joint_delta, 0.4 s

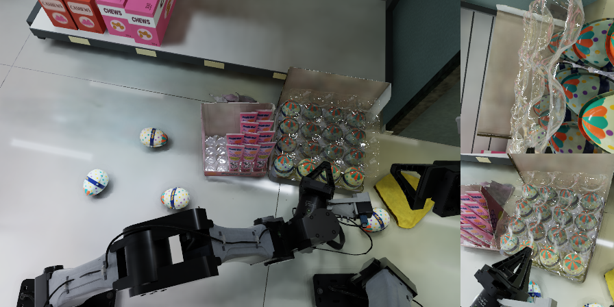R joints -48 54 73 -91 -45 -43, 180 -331 295, 68 31 -67, 16 -95 -28, 92. L joints -78 140 87 43 -52 67, 253 -243 109, 90 -43 -11, -21 -19 -96, 7. Camera 0 -4 785, 39 -4 -92, -2 -100 3

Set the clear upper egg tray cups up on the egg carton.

L504501483498512497495
